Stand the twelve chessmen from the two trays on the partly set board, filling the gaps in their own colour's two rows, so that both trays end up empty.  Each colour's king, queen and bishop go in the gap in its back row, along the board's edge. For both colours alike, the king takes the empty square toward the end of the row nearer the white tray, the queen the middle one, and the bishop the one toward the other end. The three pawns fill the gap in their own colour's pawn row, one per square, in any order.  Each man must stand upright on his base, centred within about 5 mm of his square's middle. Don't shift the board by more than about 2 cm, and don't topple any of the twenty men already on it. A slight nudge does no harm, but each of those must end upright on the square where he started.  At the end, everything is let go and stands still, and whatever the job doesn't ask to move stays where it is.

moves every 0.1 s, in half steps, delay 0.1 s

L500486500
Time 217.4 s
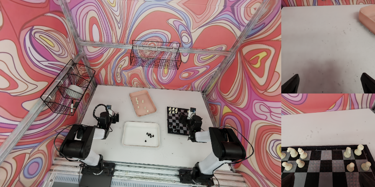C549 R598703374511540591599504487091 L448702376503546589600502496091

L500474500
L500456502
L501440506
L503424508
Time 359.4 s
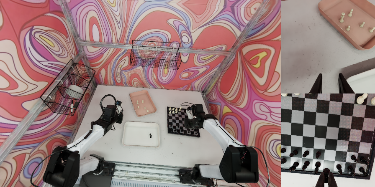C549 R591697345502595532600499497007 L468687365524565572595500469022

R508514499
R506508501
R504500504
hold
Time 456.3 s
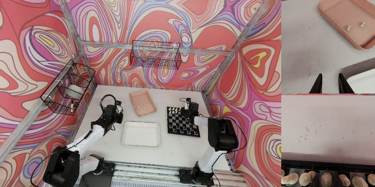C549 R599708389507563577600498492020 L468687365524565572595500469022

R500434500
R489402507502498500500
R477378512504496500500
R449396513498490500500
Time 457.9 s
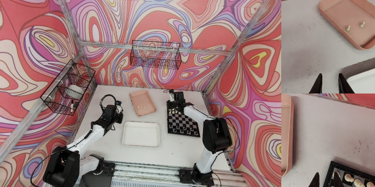C549 R563693393487573567598498520020 L468687365524565572595500469022

R416498506486486497500
R432496500490490497500
R433498496488490497500
R431498496486490495500
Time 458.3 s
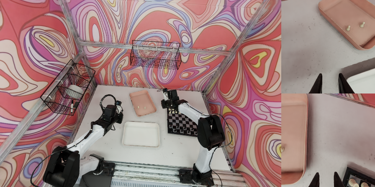C549 R552694395483576563596498528020 L468687365524565572595500469022

R418496502486486495500
R433498496488490497500
R435502490486488495500
R433504490485488493500
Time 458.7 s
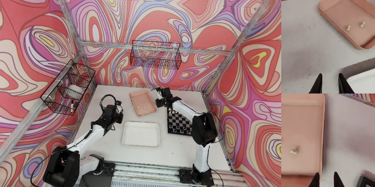C549 R540694396479579558594498535020 L468687365524565572595500469022

R415500498485484493500
R433500490487488495500
R436508486485488493500
R444516485485488493500
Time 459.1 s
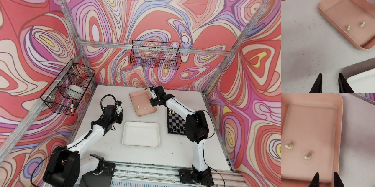C549 R529695398477581554591498542020 L468687365524565572595500469022

R441518491487488493500
R450516485487488493500
R460518480489490495500
R470516483491492495500
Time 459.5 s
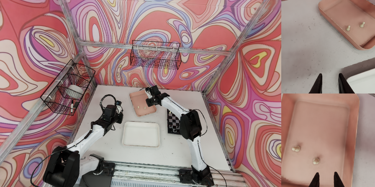C549 R522699399476584549589498546020 L468687365524565572595500469022

R477516486494492497500
R477514488494494497500
R477510488494494497500
R479500490496494498500
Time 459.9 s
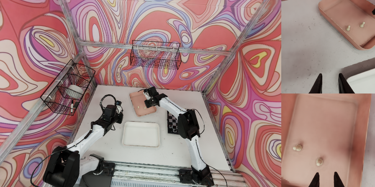C549 R520703398476585547588498548020 L468687365524565572595500469022

R481500490498494498500
R485502487
R485508489
R485510489
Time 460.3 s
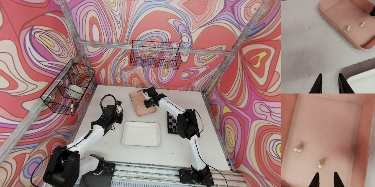C549 R519704398476585546587498549020 L468687365524565572595500469022

R487510489
R487508487
R489506487
R489506487
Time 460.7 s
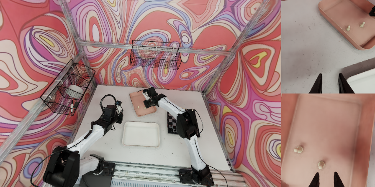C549 R518704399476585547587498549020 L468687365524565572595500469022

R489508485496496498500
R491508487
R495508490
R501506494
R504504496
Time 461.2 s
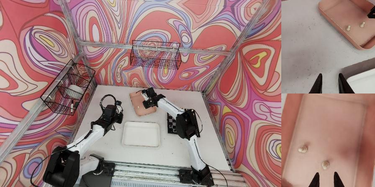C549 R516704398475585546586498550020 L468687365524565572595500469022

R504500496
hold
hold
R502496502
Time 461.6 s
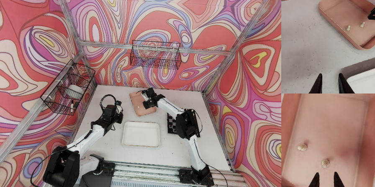C549 R517705397476586545586498550020 L468687365524565572595500469022

R502496502
R500496502
R500496502
R500496502
R500496502
R500496502
R500496502
R500496502
R500496502
R500496502
R500496502
R500496502
R495508507
R489522509
R487532509
R487540511
R487538509
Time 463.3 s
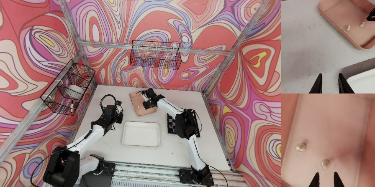C549 R517708397476587544586498551020 L468687365524565572595500469022

R489528507
R490526505
R492528501
R494538499
